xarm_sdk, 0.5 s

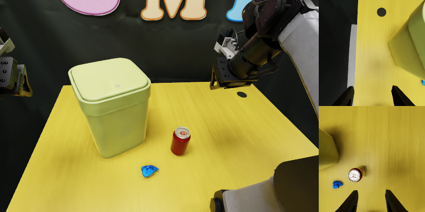R 280 -259 309, 47 3 -88, 3 -100 -1, 43. L 275 270 309, 47 -1 -88, 3 -100 3, 58. Camera -76 2 568, 72 -18 -67, -16 -98 8
right.set_servo_cartesian([279.8, -258.5, 309.5, -179.3, -27.9, 1.6])
right.set_gripper_position(396)
left.set_servo_cartesian([274.8, 270.2, 308.8, 178.1, -27.9, 2.8])
left.set_gripper_position(536)

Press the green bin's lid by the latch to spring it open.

right.set_servo_cartesian([286.2, -115.1, 335.7, -177.8, -39.1, 15.9])
right.set_gripper_position(0)
left.set_servo_cartesian([295.6, 242.8, 318.7, 168.4, -36.3, 24.7])
left.set_gripper_position(527)
